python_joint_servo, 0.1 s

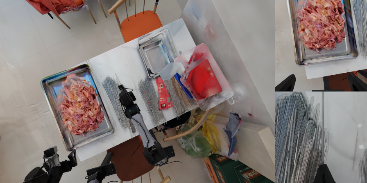R joints 14 122 91 -29 1 1, 507 -105 72, 49 11 -87, 21 -98 0, 2. L joints 12 77 99 -85 7 11, 275 271 314, 44 -1 -90, -1 -100 1, 92. Camera 454 -176 1031, 5 -2 -100, -27 -96 0
right.servo_j([0.244, 2.124, 1.597, -0.513, 0.019, 0.014])
right.gripper.move(0.002)
left.servo_j([0.211, 1.348, 1.720, -1.480, 0.117, 0.191])
left.gripper.move(0.092)

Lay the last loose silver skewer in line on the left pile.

right.servo_j([0.327, 2.020, 1.448, -0.418, 0.090, 0.130])
right.gripper.move(0.000)
